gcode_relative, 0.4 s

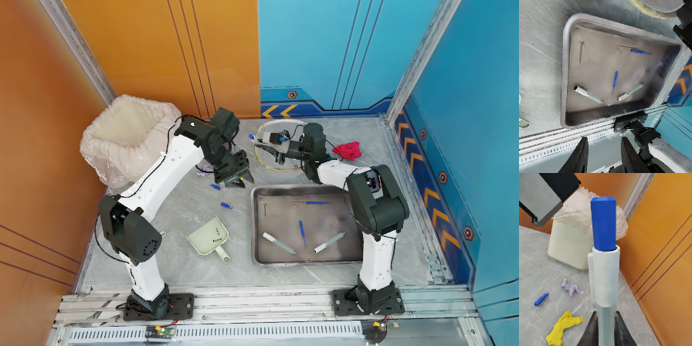R 451 -3 213, 33 94 -8, 86 -26 44, 14. L 295 36 230, -5 -48 -87, 22 -86 46, 30. Camera -120 -8 912, 55 1 -84, -2 -100 -2

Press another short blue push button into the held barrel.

T1 G91 G1 X39.1 Y-2.4 Z18.7 A-3.2 B12.3 C-11.2 S0.0
T2 G91 G1 X-3.9 Y26.0 Z-23.8 A-0.8 B-8.3 C-12.3 S30.3
